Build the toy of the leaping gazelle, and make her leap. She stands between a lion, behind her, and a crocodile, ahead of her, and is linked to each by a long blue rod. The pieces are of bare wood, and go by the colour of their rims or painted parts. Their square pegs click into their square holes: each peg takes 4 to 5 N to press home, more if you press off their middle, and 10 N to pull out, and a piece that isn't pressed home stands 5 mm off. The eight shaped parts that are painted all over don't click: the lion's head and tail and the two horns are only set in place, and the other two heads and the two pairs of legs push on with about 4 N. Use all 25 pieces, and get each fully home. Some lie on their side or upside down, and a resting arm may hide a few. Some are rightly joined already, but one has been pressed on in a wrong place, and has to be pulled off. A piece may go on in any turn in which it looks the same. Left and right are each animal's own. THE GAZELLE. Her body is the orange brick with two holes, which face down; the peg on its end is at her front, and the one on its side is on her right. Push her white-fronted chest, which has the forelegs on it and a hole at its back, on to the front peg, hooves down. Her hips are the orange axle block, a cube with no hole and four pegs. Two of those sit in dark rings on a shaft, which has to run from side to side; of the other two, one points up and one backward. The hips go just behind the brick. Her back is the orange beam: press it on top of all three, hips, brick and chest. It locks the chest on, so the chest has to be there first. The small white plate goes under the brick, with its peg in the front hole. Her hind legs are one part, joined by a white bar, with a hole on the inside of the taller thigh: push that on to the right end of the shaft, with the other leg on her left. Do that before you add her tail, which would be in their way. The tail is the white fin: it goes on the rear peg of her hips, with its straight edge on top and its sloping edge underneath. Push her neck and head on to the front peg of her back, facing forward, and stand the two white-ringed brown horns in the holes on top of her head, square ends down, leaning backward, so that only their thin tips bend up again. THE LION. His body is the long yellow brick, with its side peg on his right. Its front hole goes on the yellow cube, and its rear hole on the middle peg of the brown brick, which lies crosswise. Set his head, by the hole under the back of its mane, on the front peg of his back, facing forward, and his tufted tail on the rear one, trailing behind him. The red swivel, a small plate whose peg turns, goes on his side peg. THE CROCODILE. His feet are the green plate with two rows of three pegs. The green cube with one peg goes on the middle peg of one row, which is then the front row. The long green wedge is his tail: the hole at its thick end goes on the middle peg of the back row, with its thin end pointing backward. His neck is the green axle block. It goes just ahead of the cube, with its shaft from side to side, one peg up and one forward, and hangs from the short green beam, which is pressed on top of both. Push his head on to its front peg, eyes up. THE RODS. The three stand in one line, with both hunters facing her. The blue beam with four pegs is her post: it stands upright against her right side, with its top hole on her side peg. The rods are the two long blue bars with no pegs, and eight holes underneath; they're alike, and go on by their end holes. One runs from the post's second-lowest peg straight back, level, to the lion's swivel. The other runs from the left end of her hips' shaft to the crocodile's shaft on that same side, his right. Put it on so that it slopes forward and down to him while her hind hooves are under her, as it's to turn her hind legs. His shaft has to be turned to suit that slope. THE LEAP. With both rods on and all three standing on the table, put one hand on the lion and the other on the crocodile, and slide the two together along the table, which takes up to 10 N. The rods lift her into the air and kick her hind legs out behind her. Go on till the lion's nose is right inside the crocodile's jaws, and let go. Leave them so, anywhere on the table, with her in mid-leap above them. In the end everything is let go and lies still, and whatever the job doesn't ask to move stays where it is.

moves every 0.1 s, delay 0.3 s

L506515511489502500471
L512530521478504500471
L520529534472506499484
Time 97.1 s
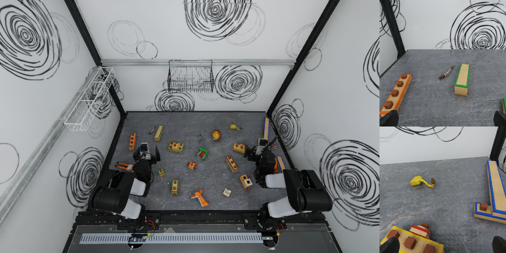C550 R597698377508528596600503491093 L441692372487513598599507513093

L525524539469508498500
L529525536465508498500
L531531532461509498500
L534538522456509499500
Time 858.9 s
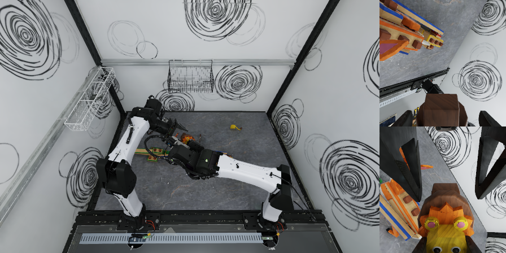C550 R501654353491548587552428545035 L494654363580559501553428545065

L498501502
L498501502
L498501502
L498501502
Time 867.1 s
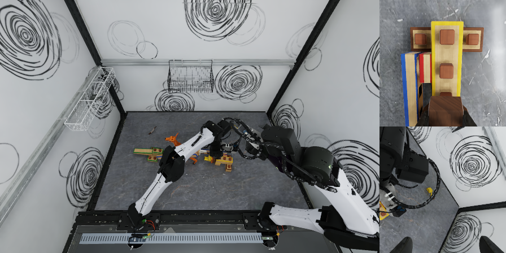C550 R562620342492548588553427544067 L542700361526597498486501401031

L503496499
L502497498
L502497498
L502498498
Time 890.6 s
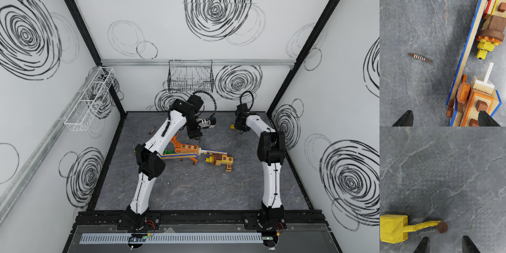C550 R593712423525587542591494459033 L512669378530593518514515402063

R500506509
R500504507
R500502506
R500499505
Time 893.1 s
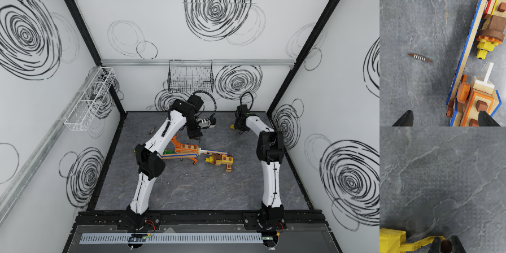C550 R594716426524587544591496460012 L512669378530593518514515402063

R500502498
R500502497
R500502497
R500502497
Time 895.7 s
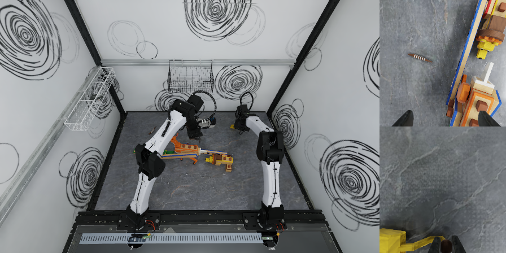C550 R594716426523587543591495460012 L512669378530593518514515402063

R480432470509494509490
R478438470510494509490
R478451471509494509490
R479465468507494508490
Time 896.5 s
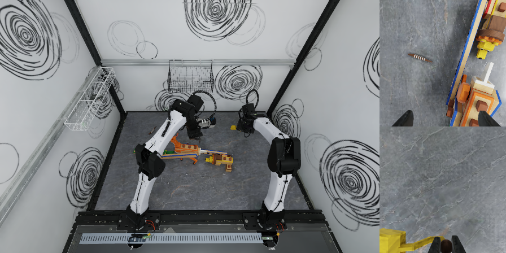C550 R586697405509588546594507467012 L512669378530593518514515402063

R483473464508494509490
R483478464507494508490
R484482463507494508490
R484485463507494508490
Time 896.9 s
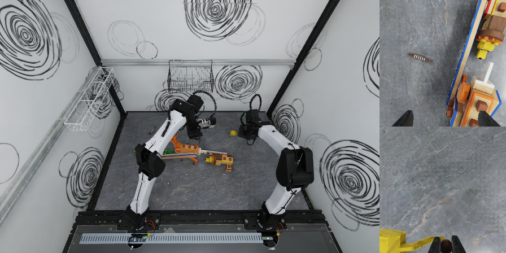C550 R583693393502588548595513472012 L512669378530593518514515402063

R486488462507495509490
R486490464507495509490
R486493465507495509490
R487496468507495508490
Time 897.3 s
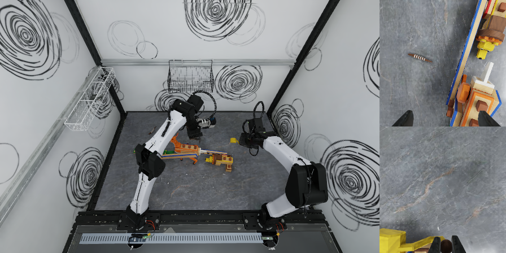C550 R579693377494586550595520477012 L512669378530593518514515402063

R488498472507495507490
R490498479507496506490
R491495487506497506490
R492496494506498505490
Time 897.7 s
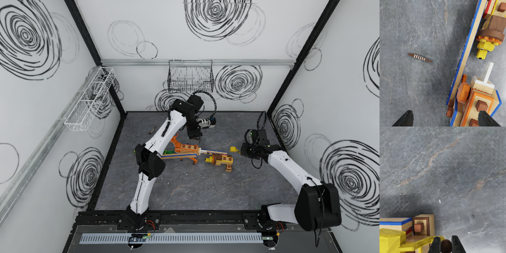C550 R577696363487585552595526482012 L512669378530593518514515402063

R493497498506498504490
R494499499505499503490
R494496501505499503490
R494494503505499503490
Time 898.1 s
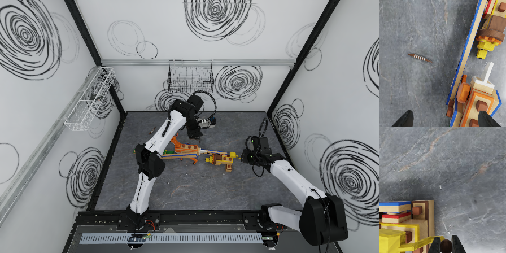C550 R576699358483583553595529484012 L512669378530593518514515402063

R494494503505499502490
R495496502504499502490
R495497502503500502490
R496496502503500502490
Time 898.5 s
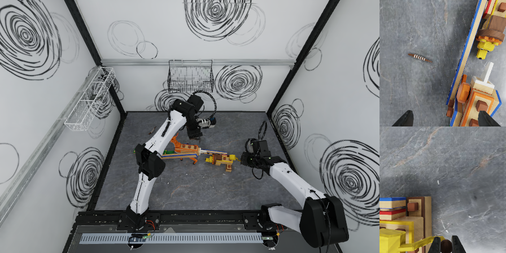C550 R576701357483583552595529485012 L512669378530593518514515402063

R496494503503500502490
R496492504504500502490
R496492504504500502490
R496492504504500502490
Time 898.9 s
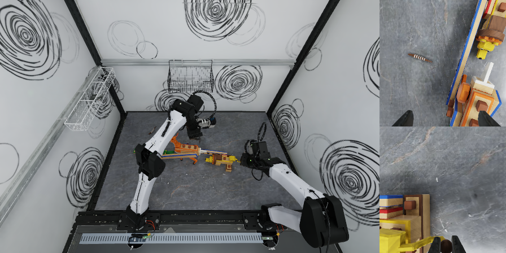C550 R576703356483584552595529485012 L512669378530593518514515402063

R496491504503499502490
R496491504503499502490
R496491504503499502490
R496491504503500502490
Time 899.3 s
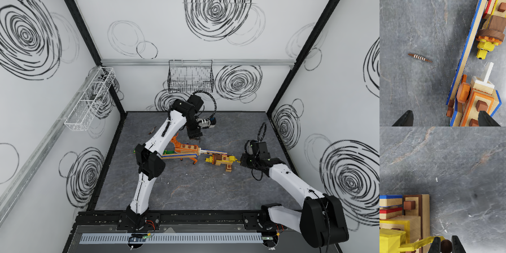C550 R576703356483584552594529485012 L512669378530593518514515402063

R496491504503500501490
R496491504503500501490
R496491504503500501490
R496491504503500501490
R497491504503500501490
R497491504503500501490
R497491504503500502490
R497491504503500501490
R497491504503500501490
R497491504503500501490
R497491504503500501490
R497491504503500501490
R497491504503500501490
R497491504503500501490
R498491504503500501490
R499492504503500501490
R499493504
R499494504
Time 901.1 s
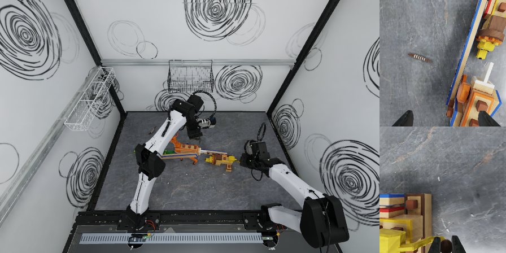C550 R575703356482583553594530485012 L512669378530593518514515402063

R499495504
R500494504
R498497505
R496499506501499501490
R496500506
R497501505
R497500504
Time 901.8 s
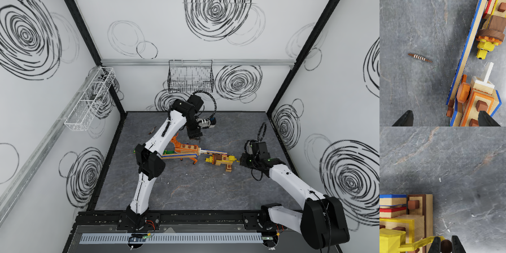C550 R575702356482583553594530486012 L512669378530593518514515402063

R497500504
R497500503
R498500503
R498500503
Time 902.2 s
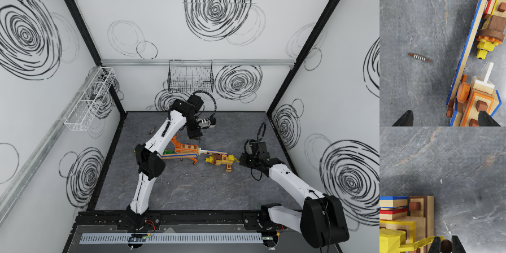C550 R574702357482582554594530486012 L512669378530593518514515402063

R498500503
R498500503
R498500503
R498500503
R499499503
R499498502
R499498502
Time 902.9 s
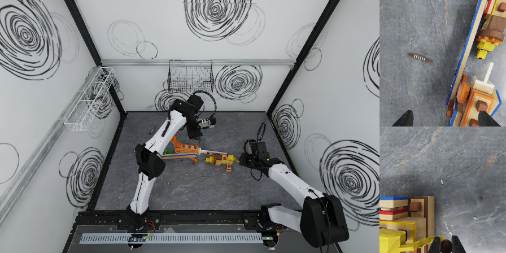C550 R574703357481583553594530486012 L512669378530593518514515402063

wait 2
R500500500
R500501500
R500502500499500500490
R500503499
R500504499
R500503499
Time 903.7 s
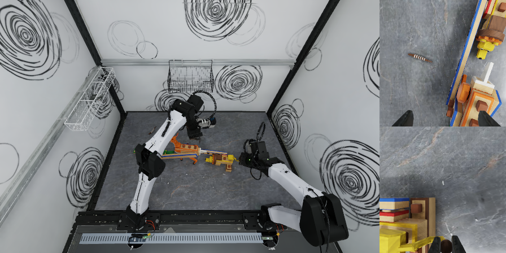C550 R574703358481582554594531486012 L512669378530593518514515402064

R500504499498500500490
R501504499
R500505499
R500504499498500500490
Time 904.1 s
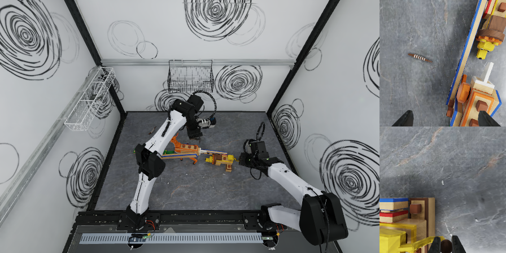C550 R574703358481583553594531486012 L512669378530593518514515402064

R501505499
R501506499
R501506500501500499490
R502506500502500499490
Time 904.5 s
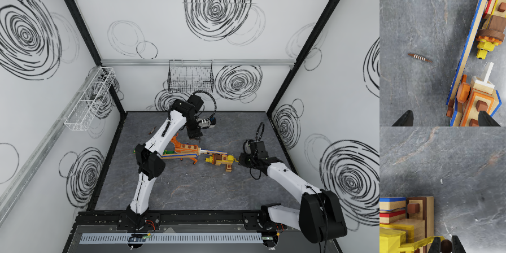C550 R574705358481584551594530486012 L512669378530593518514515402064

R502506500
R502506499
R502507498
R502507497
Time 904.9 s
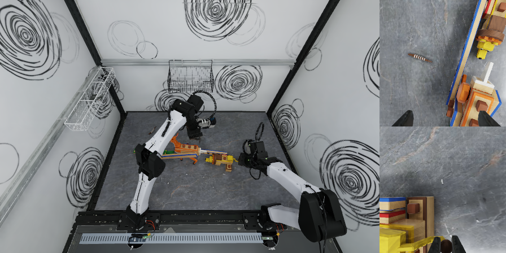C550 R574705358481583552594531486012 L512669378530593518514515402064

R502507497
R502506497
R502507497
R502507497
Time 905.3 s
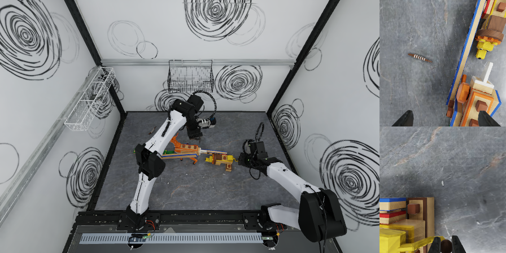C550 R574705358481583553594531486012 L512669378530593518514515402064

R502507497
R502507497
R502506497
R502506496
R502506495
R502506495
R502508497
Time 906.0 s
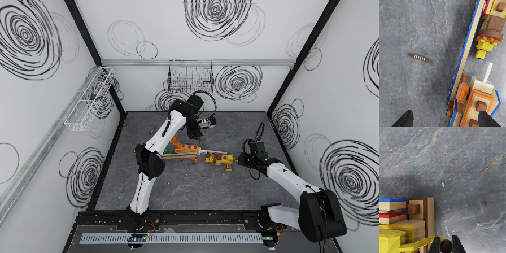C550 R573705359480582554594531487012 L512669378530593518514515402064

R502510498497499499490
R503512496496499498490
R504513495496500498490
R505514492495500497490
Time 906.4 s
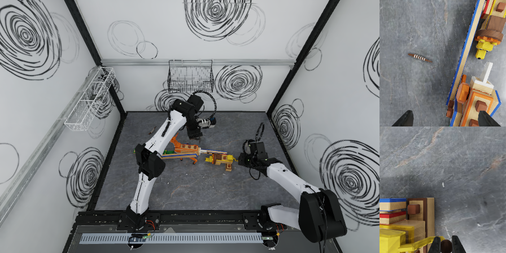C550 R573705359480582554594531487012 L512669378530593518514515402064

R505515490494500497490
R505515490494500497490
R505515490494500497490
R505515490494500497490
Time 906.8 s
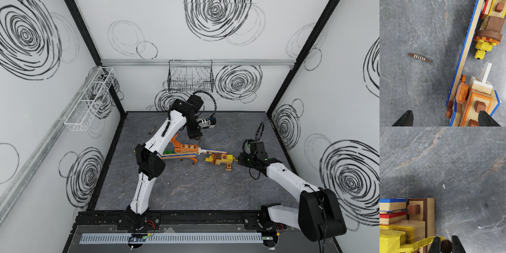C550 R573705360480581555594532487012 L512669378530593518514515402064

R505515490494500497490
R504512492495500497490
R503510494496500498490
R502509496497500499490
R502507497
R502507497
R502507497
R502507497
R502507497
R502507497
R502507497
R502507497
R502507497
R502509496496500497490
R502511496495500495490
R504512493494500493490
R505514490494500492490
R508517486490500492490
R510520484487500493490
R509520484487501496490
R508518485490500499490
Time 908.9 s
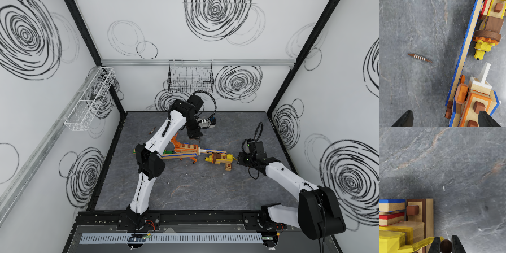C550 R573705360482582555595529488012 L512669378530593518514515402064

R508515485493500499490
R507516484495500499490
R506515484495500496490
R506513484495499494490
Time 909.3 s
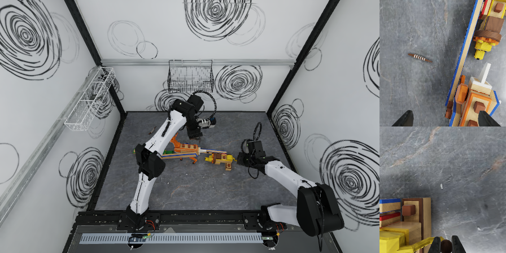C550 R573707360481583552595529487012 L512669378530593518514515402064

R507513484492500492490
R508512484491500491490
R509513484489500493490
R509514484488500495490
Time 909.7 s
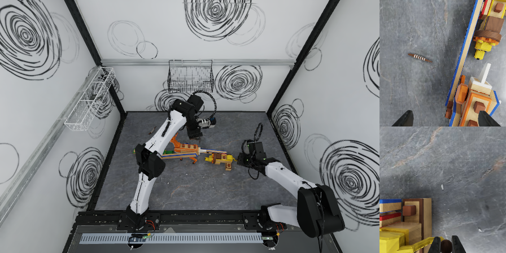C550 R573707360482582554595530487012 L512669378530593518514515402064

R509515484489500498490
R508515485491500500490
R504510489494499499490
R501504493498499498490
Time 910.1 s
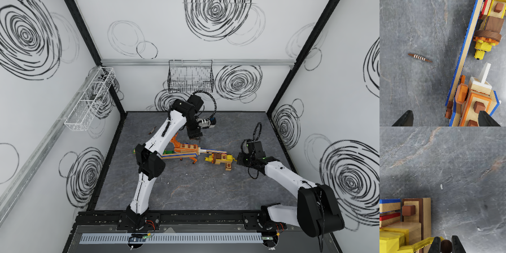C550 R573707360483583553595528487012 L512669378530593518514515402064

R500501496500499498490
R501498499501499499490
R501498499
R501498499
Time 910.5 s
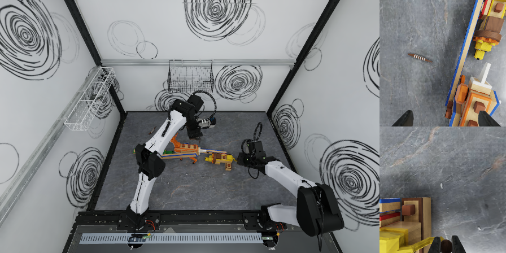C550 R573707360482583552595529487012 L512669378530593518514515402064

R501498499
R501498499
R501498499
R501498499
R501499499
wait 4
